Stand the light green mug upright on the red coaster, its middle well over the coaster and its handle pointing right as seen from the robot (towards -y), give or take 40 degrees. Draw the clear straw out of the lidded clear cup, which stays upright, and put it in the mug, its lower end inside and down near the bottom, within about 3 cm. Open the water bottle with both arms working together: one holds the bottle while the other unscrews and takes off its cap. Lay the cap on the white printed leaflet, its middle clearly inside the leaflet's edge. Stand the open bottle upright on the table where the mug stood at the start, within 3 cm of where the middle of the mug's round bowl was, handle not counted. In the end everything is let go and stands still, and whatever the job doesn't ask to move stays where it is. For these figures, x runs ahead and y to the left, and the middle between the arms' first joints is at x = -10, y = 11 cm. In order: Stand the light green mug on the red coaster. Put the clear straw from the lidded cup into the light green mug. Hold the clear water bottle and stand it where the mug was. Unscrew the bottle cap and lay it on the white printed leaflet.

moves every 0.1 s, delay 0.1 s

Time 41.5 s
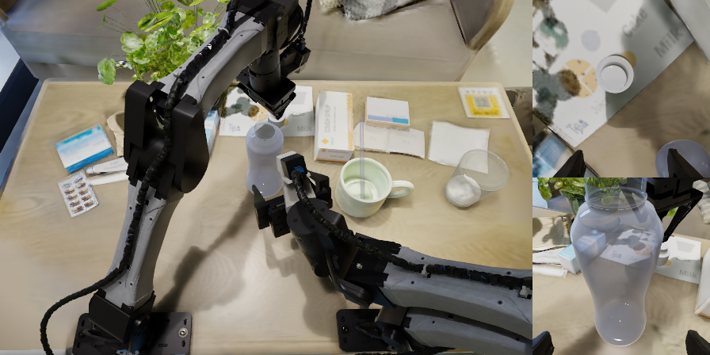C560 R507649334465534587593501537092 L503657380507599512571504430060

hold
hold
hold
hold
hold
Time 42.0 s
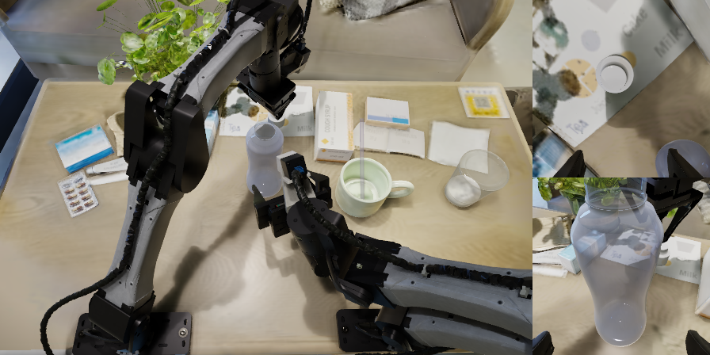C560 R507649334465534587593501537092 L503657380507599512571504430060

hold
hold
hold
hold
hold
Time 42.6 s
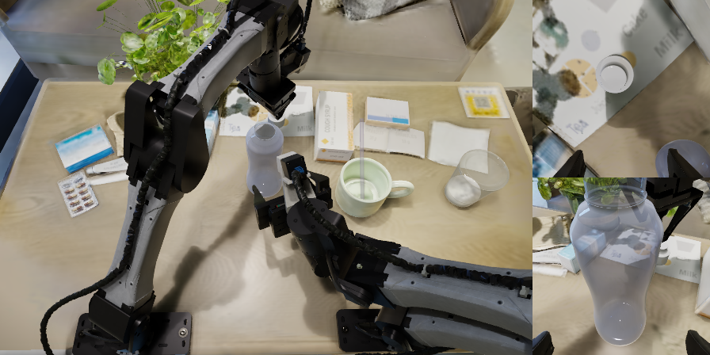C560 R507650334465534587593501537092 L503657380507599512571504430060

done
